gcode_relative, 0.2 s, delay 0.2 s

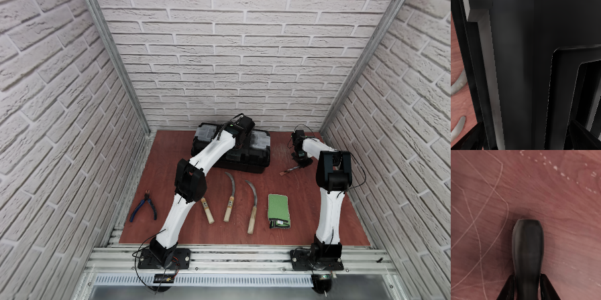R 476 -380 26, 14 -41 -90, -91 -41 4, 26. L 464 24 168, 46 2 -89, 88 -14 45, 87. Camera -129 75 878, 64 -1 -77, 0 -100 2

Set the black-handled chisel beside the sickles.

T1 G91 G1 X-0.4 Y3.6 Z16.5 A0.0 B-0.2 C0.1 S0.0
T2 G91 G1 X0.5 Y1.1 Z10.9 A-0.3 B-1.4 C0.3 S94.2
